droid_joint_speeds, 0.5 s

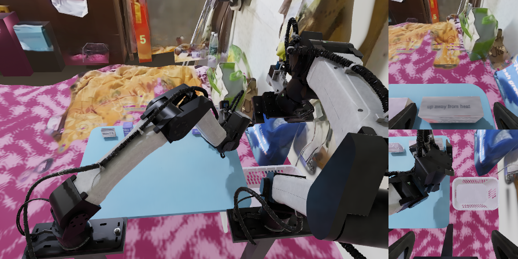R joints -13 49 52 -67 -6 -12, 193 -257 268, 44 0 -90, 0 -100 0, 93. L joints -55 157 99 25 -51 -27, 445 -185 46, 94 1 -34, 1 -100 0, 93. Camera -255 11 649, 74 -10 -67, -10 -99 4

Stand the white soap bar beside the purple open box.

[0.00, 0.00, 0.00, 0.00, 0.00, 0.00, 0.02, 0.08, -0.66, -0.79, -0.12, 0.17, -0.25, 0.00]
